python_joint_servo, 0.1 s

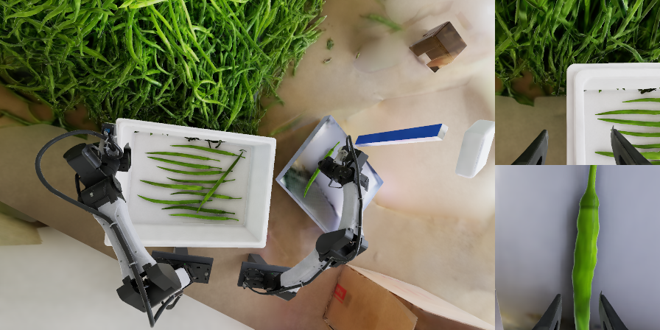R joints -17 145 117 -52 1 5, 498 -329 164, 17 -6 -98, -39 -92 -1, 34. L joints 43 116 88 -34 21 32, 396 462 284, 56 5 -83, 11 -99 1, 59. Camera 406 290 1189, 2 -27 -96, 21 -94 27
right.servo_j([-0.305, 2.527, 2.035, -0.910, 0.021, 0.094])
right.gripper.move(0.034)
left.servo_j([0.756, 2.019, 1.530, -0.598, 0.361, 0.550])
left.gripper.move(0.059)

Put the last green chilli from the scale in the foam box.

right.servo_j([-0.305, 2.537, 1.991, -0.884, 0.026, 0.094])
right.gripper.move(0.029)
left.gripper.move(0.058)
